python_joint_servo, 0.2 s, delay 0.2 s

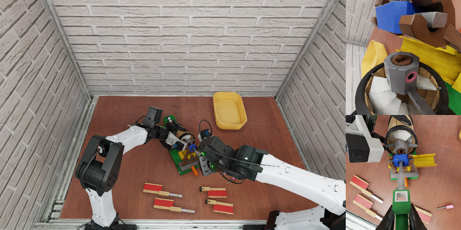R joints 59 76 68 -50 18 34, 217 -51 208, 51 26 -82, 36 -93 -7, 22. L joints -23 106 67 -10 44 101, 369 25 128, 17 -82 -55, -56 38 -74, 71. Camera -131 70 901, 63 0 -77, 0 -100 0
right.servo_j([1.028, 1.330, 1.179, -0.878, 0.313, 0.591])
right.gripper.move(0.022)
left.servo_j([-0.395, 1.846, 1.172, -0.180, 0.760, 1.759])
left.gripper.move(0.071)

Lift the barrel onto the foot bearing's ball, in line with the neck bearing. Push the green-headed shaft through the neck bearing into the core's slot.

right.servo_j([1.029, 1.333, 1.169, -0.873, 0.315, 0.590])
right.gripper.move(0.000)
left.servo_j([-0.407, 1.831, 1.151, -0.164, 0.737, 1.767])
left.gripper.move(0.029)
